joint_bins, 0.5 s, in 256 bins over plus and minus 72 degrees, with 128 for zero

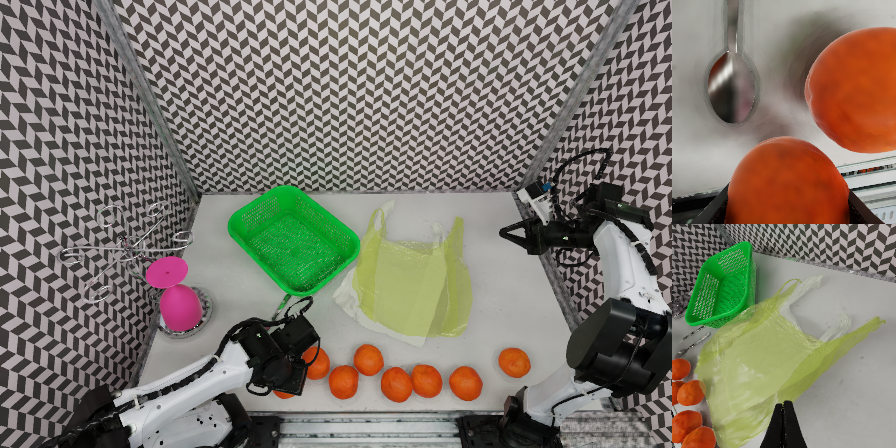R joints -23 95 90 -69 -54 -46, 366 -316 260, 47 67 -58, 60 -72 -35, 0. L joints -50 58 34 -61 -1 -39, 99 192 64, 6 -5 -100, -19 -98 4, 61. Camera -120 67 903, 63 1 -78, 0 -100 -1

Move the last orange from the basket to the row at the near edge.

128 128 128 128 128 128 0 128 131 121 138 128 128 147
